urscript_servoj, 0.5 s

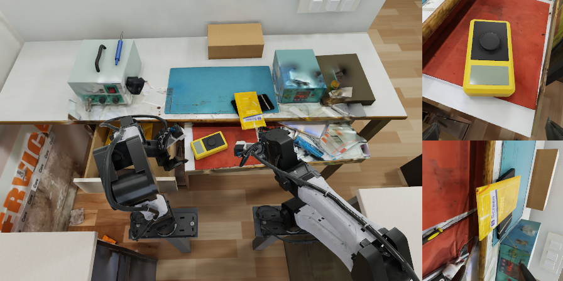R joints 26 42 18 -8 16 -81, 264 -126 132, 85 12 -51, 50 8 86, 43. L joints 21 86 40 -45 50 89, 247 161 70, 26 -72 -64, -93 -37 3, 91. Camera -162 43 871, 48 1 -87, -2 -100 -2
servoj([0.4514, 0.7347, 0.3163, -0.1473, 0.2764, -1.4060]) # right
rq_move(137) # right
servoj([0.3619, 1.5078, 0.7014, -0.7856, 0.8793, 1.5620]) # left
rq_move(1) # left

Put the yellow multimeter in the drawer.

rq_move(138) # right
servoj([0.3506, 1.5294, 0.7357, -0.7911, 0.8879, 1.5643]) # left
rq_move(0) # left
